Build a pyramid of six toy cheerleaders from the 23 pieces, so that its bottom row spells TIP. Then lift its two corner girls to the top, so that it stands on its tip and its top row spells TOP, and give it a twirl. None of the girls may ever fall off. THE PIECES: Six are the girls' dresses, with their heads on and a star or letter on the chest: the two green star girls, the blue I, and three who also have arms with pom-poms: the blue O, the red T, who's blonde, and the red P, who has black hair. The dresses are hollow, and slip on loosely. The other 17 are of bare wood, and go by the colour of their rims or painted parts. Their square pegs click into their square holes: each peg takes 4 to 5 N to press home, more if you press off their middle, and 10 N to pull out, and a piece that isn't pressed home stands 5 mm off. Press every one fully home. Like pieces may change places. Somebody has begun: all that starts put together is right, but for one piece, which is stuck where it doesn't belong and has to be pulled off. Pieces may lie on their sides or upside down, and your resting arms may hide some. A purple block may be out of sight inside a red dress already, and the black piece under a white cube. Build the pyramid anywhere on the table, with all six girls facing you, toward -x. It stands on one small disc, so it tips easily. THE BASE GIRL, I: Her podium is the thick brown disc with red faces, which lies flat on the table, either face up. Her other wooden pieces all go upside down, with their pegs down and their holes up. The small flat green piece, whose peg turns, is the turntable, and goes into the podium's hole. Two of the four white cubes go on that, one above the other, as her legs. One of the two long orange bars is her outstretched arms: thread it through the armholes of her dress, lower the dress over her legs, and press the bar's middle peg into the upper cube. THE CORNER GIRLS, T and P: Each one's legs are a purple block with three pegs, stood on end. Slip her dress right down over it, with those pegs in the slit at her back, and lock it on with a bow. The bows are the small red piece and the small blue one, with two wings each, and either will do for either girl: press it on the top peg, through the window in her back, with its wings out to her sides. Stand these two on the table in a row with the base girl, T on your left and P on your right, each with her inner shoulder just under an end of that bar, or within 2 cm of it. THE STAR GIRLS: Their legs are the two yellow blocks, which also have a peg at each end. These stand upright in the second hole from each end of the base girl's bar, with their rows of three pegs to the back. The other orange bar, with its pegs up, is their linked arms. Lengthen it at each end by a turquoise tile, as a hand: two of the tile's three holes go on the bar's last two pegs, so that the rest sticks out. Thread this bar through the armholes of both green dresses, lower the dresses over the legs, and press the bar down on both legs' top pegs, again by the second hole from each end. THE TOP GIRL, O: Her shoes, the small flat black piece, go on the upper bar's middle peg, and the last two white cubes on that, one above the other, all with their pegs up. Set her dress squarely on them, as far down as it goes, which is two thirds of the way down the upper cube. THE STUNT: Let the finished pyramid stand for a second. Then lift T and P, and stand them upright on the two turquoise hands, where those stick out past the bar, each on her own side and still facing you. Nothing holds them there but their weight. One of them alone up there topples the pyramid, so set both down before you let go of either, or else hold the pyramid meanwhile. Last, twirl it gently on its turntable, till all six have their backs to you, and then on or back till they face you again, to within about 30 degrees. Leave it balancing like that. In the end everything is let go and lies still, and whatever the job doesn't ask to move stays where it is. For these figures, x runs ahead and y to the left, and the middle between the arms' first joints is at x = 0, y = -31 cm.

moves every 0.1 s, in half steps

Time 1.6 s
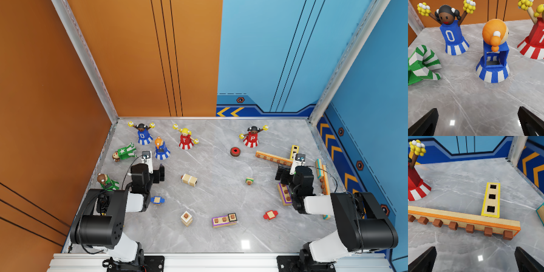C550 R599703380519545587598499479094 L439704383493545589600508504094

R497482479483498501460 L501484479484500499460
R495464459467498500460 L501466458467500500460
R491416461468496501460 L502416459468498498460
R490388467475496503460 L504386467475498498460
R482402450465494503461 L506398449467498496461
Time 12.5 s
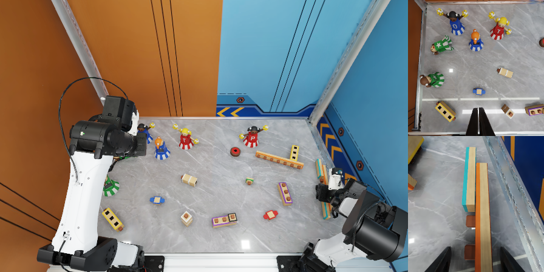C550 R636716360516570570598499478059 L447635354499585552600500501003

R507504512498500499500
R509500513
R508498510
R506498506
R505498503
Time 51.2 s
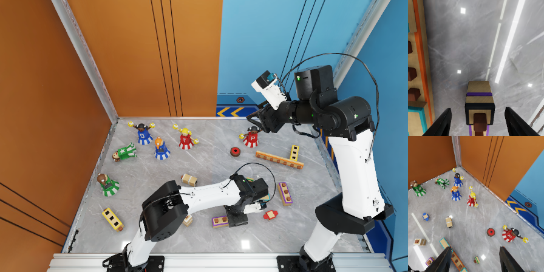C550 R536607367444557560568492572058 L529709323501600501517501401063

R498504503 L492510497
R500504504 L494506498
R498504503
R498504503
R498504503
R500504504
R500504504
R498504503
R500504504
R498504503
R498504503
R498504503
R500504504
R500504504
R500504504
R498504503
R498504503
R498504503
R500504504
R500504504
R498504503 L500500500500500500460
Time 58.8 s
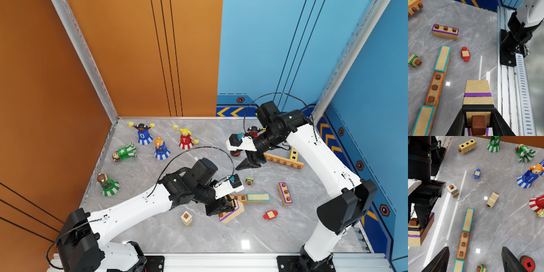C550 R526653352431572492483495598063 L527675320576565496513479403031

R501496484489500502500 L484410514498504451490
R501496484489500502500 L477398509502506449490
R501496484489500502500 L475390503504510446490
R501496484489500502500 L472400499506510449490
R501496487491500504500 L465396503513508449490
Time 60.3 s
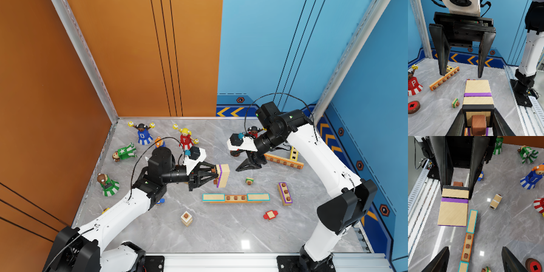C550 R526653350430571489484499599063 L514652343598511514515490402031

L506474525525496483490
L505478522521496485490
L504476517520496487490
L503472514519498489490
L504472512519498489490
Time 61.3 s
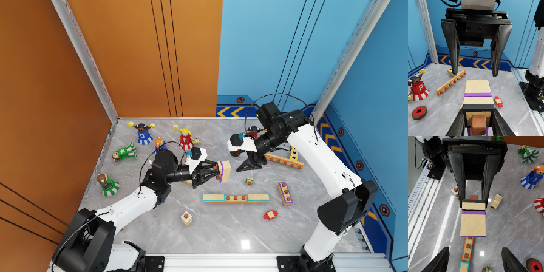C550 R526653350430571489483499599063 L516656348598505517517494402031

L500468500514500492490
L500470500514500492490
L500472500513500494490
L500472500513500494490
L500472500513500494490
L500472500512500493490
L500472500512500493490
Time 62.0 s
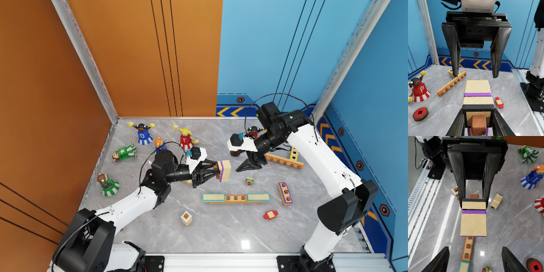C550 R526653350430571489483499599063 L516655348598504517517496402031

L500474500512500493490
L501476498510500495490
L501478498510500495490
L498478499509500496490
L498478499508500495490
L498478499508500495490
L499478497508502495490
L499478497509502496490
L499478497509502496490
L501478498508502495490
L501478498508500495490
L501478498508500495490
L499478497509502496490
L498478499509502496490
L498478499508502495490
L501478498508500495490
L500478500508500495490
L501478498509502496490
L498478499509502496490
L499478497508502495490
L501478498508502495490
L501478498508500495490
L500478500509500496490
L500478500509500496490
L498478499508502495490
L499478497508502495490
L501478498508502495490
L501478498509500496490
L501478498509500496490
L499478497508502495490
L498478499508502495490
L498478499508502495490
L501478498509502496490
L501478498509500496490
L501478498508500495490
L500478500508502495490
L498478499508502495490
L499478497509502496490
L501478498509500496490
L500478500508500495490
L501478498508502495490
L498478499508502495490
L499478497508502495490
L501478498509502496490
L501478498509500496490
L500478500508500495490
L500478500508502495490
L499478497508502495490
L501478498509502496490
L501478498509500496490
L501478498508500495490
L501478498508502495490
L498478499508502495490
L498478499509502496490
L501478498509502496490
L501478498508500495490
L501478498508500495490
L500478500508502495490
L498478499509502496490
L499478497509502496490
L501478498508500495490
L501478498508500495490
L501478498508502495490
L498478499509502496490
L498478499509502496490
L501478498508502495490
L500478500508500495490
L500478500508500495490
L501478498509502496490
R491510504501500503500 L501478498509502496490
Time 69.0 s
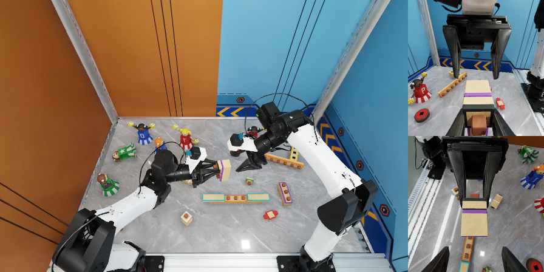C550 R526653350430571489483500599063 L516655348598504518518496402031

R482520505498500506500 L501478498508502495490
R480530506498500506500 L501478498508502495490
R477530507498502506500 L501478498508502495490
R473522504501500506500 L501478498509502496490
R472514503504500505500 L501478498509502496490
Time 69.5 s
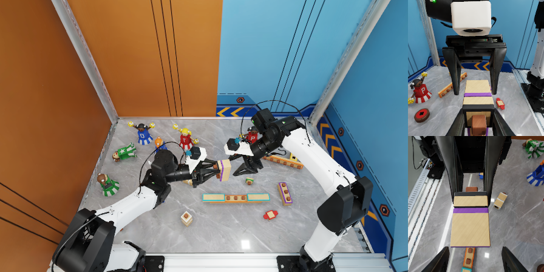C550 R524660350430570486484504599063 L516655348598504518518496402031

R476502504506502506500 L501478498508500495490
R480502502504502505500 L501478498508500495490
R483500501504502505500 L501478498508502495490
R481502500505500503500 L498478499509502496490
R483500501 L498478499509502496490
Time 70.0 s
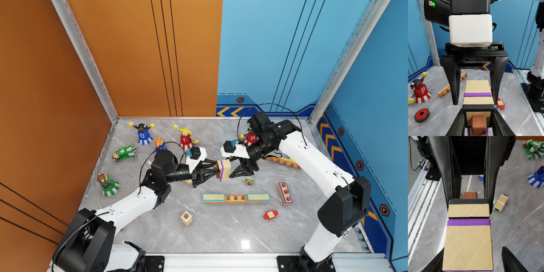C550 R521663349429569486485504599063 L516655348598504518518496402031

R485502498 L501478498508502495490
R488504497502498501500 L501478498508500495490
R489504495 L500478500508500495490
R491500499 L500478500509502496490
R493500500 L498478499509502496490
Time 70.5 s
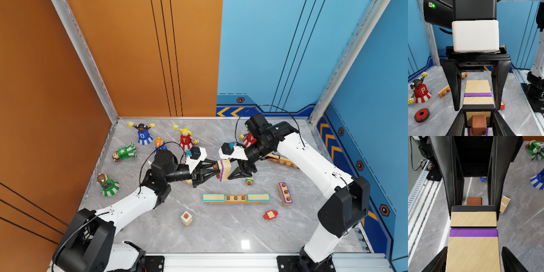C550 R519663348429569485483504599063 L516655348598504518518496402031

R494500501 L501478498508502495490
R494500501 L501478498508500495490
R494498501 L501478498508500495490
R494498501 L501478498509502496490
R496498502 L498478499509502496490
L498478499508502495490
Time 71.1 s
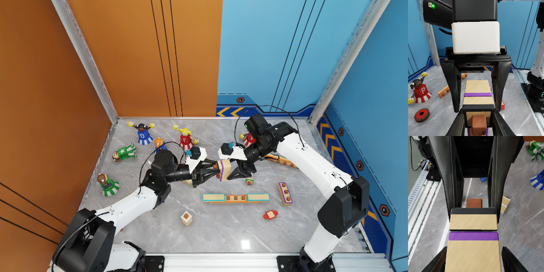C550 R519664348429569485483504598063 L516655348598504518518496402031

L501478498508502495490
L501478498508500495490
L501478498509500496490
L501478498509502496490
L498478499508502495490
L498478499508502495490
L501478498508502495490
L501478498509500496490
L501478498509500496490
L500478500508502495490
L498478499508502495490
L499478497508502495490
L501478498509502496490
L501478498509500496490
L500478500508500495490
L500478500508502495490
L498478499508502495490
R500500500500500500460 L501478498509502496490
R500500500500500500460 L501478498509500496490
R500500500500500500460 L501478498508500495490
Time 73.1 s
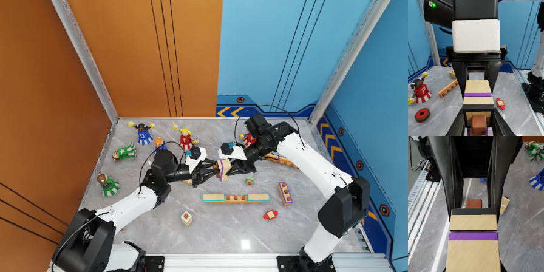C550 R519663348429569485483504599032 L516655348598504518518496402031

R500500500500500500469 L499478497508502495490
R500500500502500501469 L498478499508502495490
R500500500502500501470 L499478497508502495490
L501478498509502496490
L501478498508502495490
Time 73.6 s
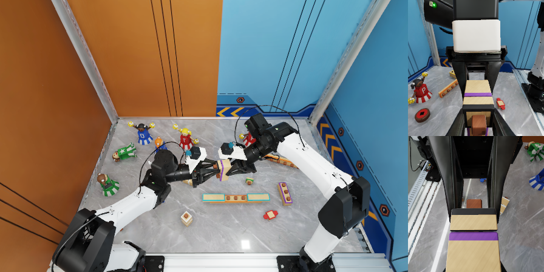C550 R519663348429569486483503599031 L516655348598504518518497402031

L501478498508502495490
L501478498508502495490
L501478498509502496490
L501478498508502495490
L501478498508502495490
L501478498508502495490
L501478498508502495490
L501478498508502495490
L501480498508502495490
L501480498508502495490
L501480498508502495490
L501480498508502495490
L501480498508502495490
L501480498508502495490
L501480498508502495490
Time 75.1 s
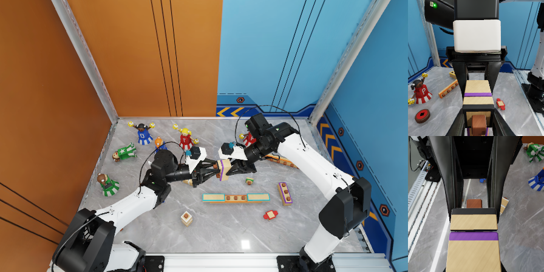C550 R519663348429569486484503599031 L516654348598503518518497402031

L501482498507502497490
L501484498507500497490
R499504502 L501484498507500497490
R499504502 L500484500507500497490
L498484499507500497490
L498484499507500497490
L500484500507500497490
L501484498507500497490
R508506503498502496490 L494482498507500497490
R516506505 L488484500507500497490
R519508507499504494490 L488484500507500497490
R519510507497504493490 L487482501507498497490
R523512508498504492490 L486484503507498497490
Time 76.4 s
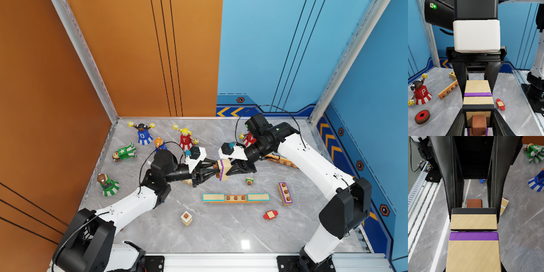C550 R519663348428568486483502599031 L516654348598503517518497402031

R527514510498506489490 L485484505507496497490
R530516512498508489490 L483484504507496497490
R533516516499508487490 L482484505507496497490
R536518518500510486490 L481484507507494497490
R540520519498510485490 L480484509507494497490
R544522521499512483490 L480484509507494497490
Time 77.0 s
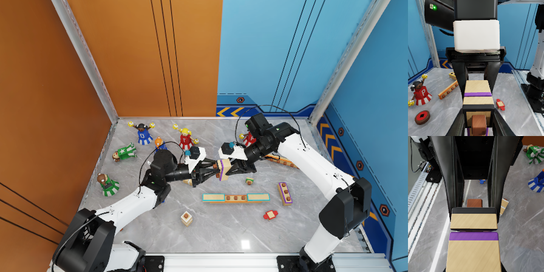C550 R519663348428568486483502599031 L516654348599502517517498402031

R547524523497514482490 L477484509507494497490
R545524522497514482490 L477486509506492499490
R546524520497512482490 L477486509506494499490
R546524520497514482490 L479486510506494499490
R546524520497514482490 L479486510506494499490
R546524520497514482490 L479486510506492499490
R546524520497514482490 L479486510506492499490
R546524520497514482490 L479486510506492499490
R546524520497514482490 L479486510506494499490
R550526522498514480490 L477486509506492499490
R553526524497516479490 L476486511506492499490
R555528526497516479490 L475486513506492499490
R559530526498518477490 L474486512506492499490
R561530527496518476490 L473486513506490499490
R564532529497518475490 L471486515506490499490
R564532529497518475490 L473486513506490499490
R554530523496516476490 L479484508507492497490
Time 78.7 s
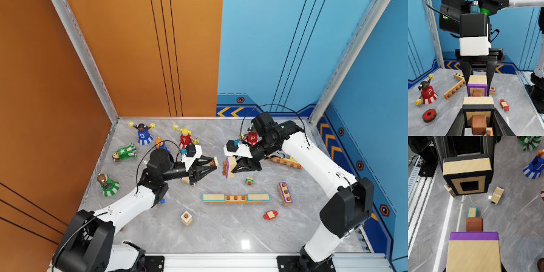C550 R525665352431572490490504599031 L513653351598501520520499402031

R523518505499506487490 L492492497
R510512499498500492490 L493504500
R507510500499500494490 L494510501
R507508500 L494512501495498504490
R506508499 L494512501493498503490
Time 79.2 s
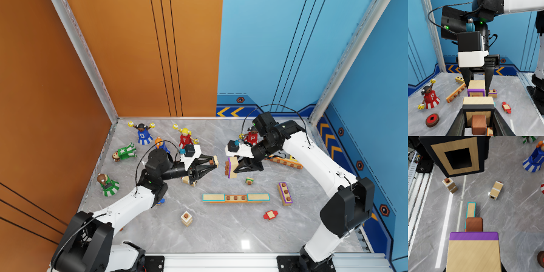C550 R527666353433574492493505600031 L513650350598498520520503402031

R506508499 L494512501493498503490
R506508499 L494514501493498503490
R507508500 L494514501493498503490
R507508500 L494514501493498503490
R504506500 L494514501492498505490
R504506500 L494514501492498505490
R504506500 L496514500492498505490
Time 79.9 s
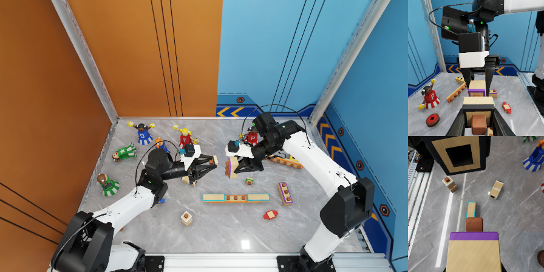C550 R527666352434575492493505600031 L513650350598498521521503402031

R504506500 L496514500493498503490
R504506500 L496512500493498503490
R504506500 L496512500493498503490
R504506500 L496512500493498503490
R502504501 L496512500493498503490
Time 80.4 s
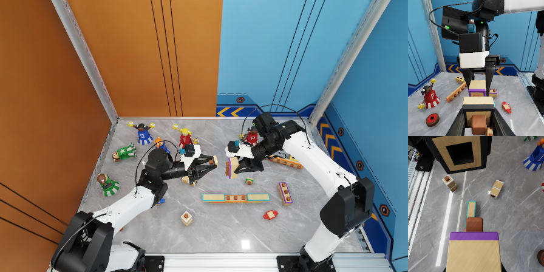C550 R527666352435575492492505600031 L513650350598498521521503402031

R502504501 L496512500493498503490
L496512500493498503490
L496512500495498504490
L497510501
L498508499
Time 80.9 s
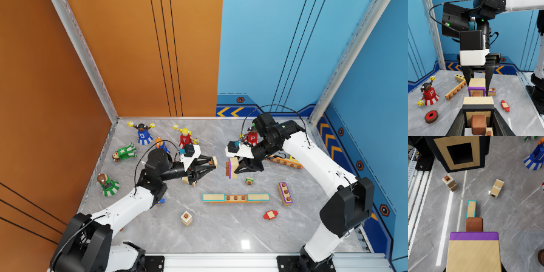C550 R527667352435575491492505600031 L512651350598500521521500402031

L500506500
hold
hold
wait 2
R523462479503498502490
R547426459506496502490
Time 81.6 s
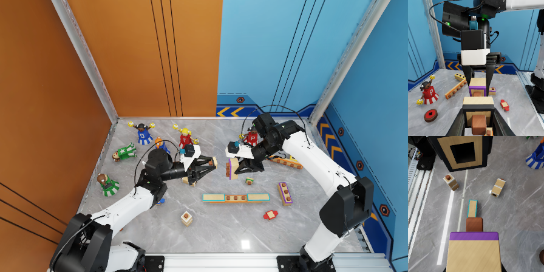C550 R529667351436576490492507599031 L512651350598501521521500402031

R561388449517498506490
R565354447530500512490
R552356460535502515490
R539376475533504516490
R515442491510506511490
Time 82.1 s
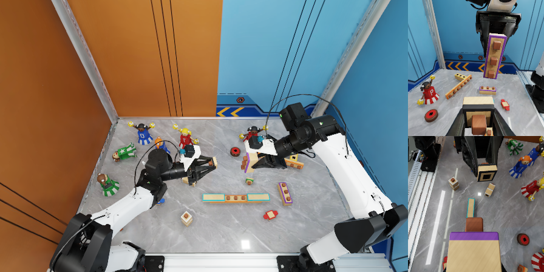C550 R539646346432573504495489599031 L512652350598501521521500402031

R496496500490508508490
R475532513486508508490
R463552528485508509490
R458548540491508511490
R452542553501506513490
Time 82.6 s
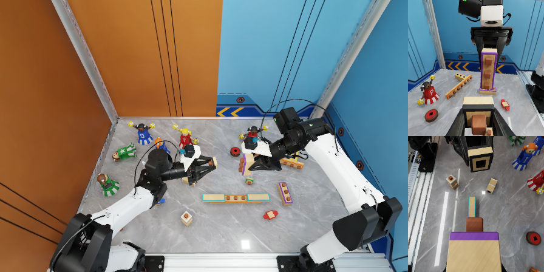C550 R537655349433574500499499600031 L512652350598501521521500402031

R450536560508506514490
R446536565511504516490
R457520553511504516490
R456524550508504514490
R454528549507502512490
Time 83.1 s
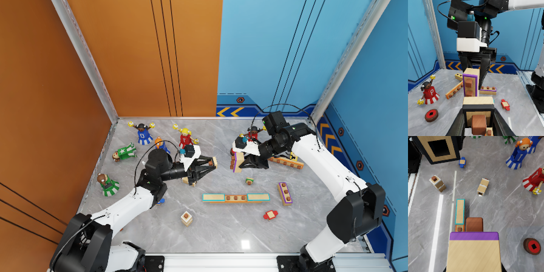C550 R531665358431573504502497600031 L512652350598501521521500402031

R449538550504500512490
R446548555502500511490
R445546560504502509490
R444540562504502509490
R445536564505502510490
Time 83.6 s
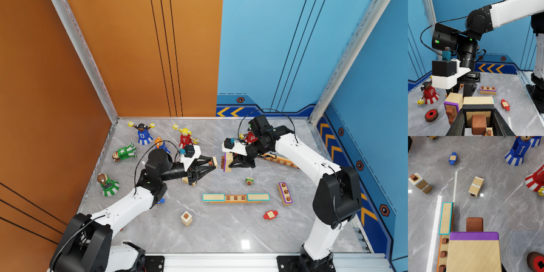C550 R524680367431573501502501600031 L512652350598501521521500402031

R444530569508502510490
R442526572510502511490
R441526569511502512490
R442532565511502509490
R449528558511502509490
